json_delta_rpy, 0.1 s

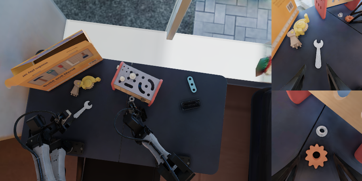R 255 -48 15, 52 25 -82, 44 -90 1, 82. L 182 297 87, 57 -44 -70, -63 -78 -2, 49. Camera 263 -65 1144, 10 2 -99, 13 -99 0

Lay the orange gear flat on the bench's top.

{"right": {"grip": 0.85}, "left": {"grip": 0.55}}
